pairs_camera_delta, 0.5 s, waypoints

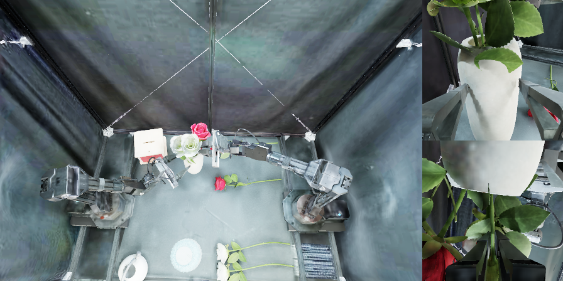R -72 36 917, -100 0 8, -3 95 -31, 2. L -121 95 996, 82 -50 28, 57 75 -34, 61. Camera 1149, 2 -44 -90

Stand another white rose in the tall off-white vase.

R: position x=+3 y=+3 z=+10 rotation rx=-0.7 ry=+0.1 rz=-0.4 grip=-2 | L: position x=+0 y=+0 z=+0 rotation rx=+0.1 ry=+0.1 rz=+0.0
